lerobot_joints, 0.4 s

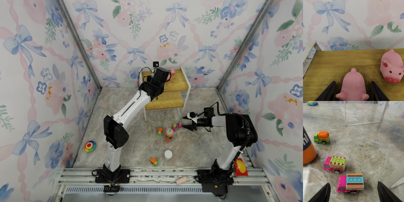R joints -2 107 47 -4 -66 -66, 341 -167 51, 21 90 -37, 98 -21 5, 69. L joints -38 114 122 -36 -40 -17, 496 61 348, 92 10 -38, 10 -99 -3, 50. Camera -126 75 878, 63 0 -78, 0 -100 0
{"right_j1.pos": -2.4, "right_j2.pos": 107.4, "right_j3.pos": 47.5, "right_j4.pos": -4.2, "right_j5.pos": -65.9, "right_j6.pos": -65.7, "right_grip.pos": 75, "left_j1.pos": -38.0, "left_j2.pos": 114.4, "left_j3.pos": 122.5, "left_j4.pos": -36.5, "left_j5.pos": -40.3, "left_j6.pos": -17.3, "left_grip.pos": 54}

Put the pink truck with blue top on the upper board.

{"right_j1.pos": 0.6, "right_j2.pos": 112.8, "right_j3.pos": 45.6, "right_j4.pos": 7.8, "right_j5.pos": -64.5, "right_j6.pos": -58.7, "right_grip.pos": 76, "left_j1.pos": -42.8, "left_j2.pos": 110.3, "left_j3.pos": 128.2, "left_j4.pos": -46.2, "left_j5.pos": -42.8, "left_j6.pos": -18.8, "left_grip.pos": 53}
